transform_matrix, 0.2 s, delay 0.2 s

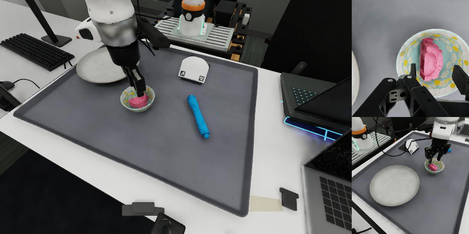R 643 48 85, -3 0 -100, 54 84 -1, 55. Camera 900 303 421, -51 -22 -83, -42 91 2
matrix: -0.838 0.545 -0.026 0.643 0.545 0.839 0.000 0.048 0.022 -0.014 -1.000 0.085; gripper: 0.055

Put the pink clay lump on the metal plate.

matrix: -0.851 0.525 0.000 0.649 0.525 0.851 0.004 0.049 0.002 0.003 -1.000 0.054
